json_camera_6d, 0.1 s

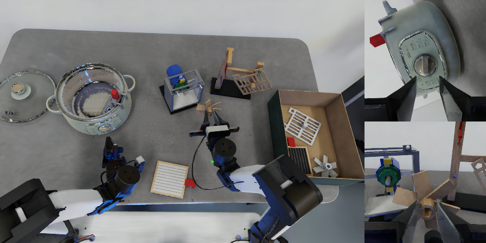R 98 -30 842, -14 -85 51, 99 -7 15, 22. L -246 70 793, -37 -76 54, -28 64 72, 29. Camera 852, 6 -42 -90
{"right": {"position": [0.098, -0.030, 0.842], "rotation": [0.090, -0.521, -0.849, 0.986, -0.073, 0.149], "gripper": 0.022}, "left": {"position": [-0.246, 0.070, 0.793], "rotation": [0.886, -0.118, 0.449, -0.277, 0.642, 0.715], "gripper": 0.029}}

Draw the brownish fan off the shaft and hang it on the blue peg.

{"right": {"position": [0.136, -0.070, 0.851], "rotation": [0.083, -0.567, -0.820, 0.992, 0.130, 0.011], "gripper": 0.000}, "left": {"position": [-0.246, 0.070, 0.793], "rotation": [0.885, -0.118, 0.450, -0.278, 0.642, 0.715], "gripper": 0.030}}
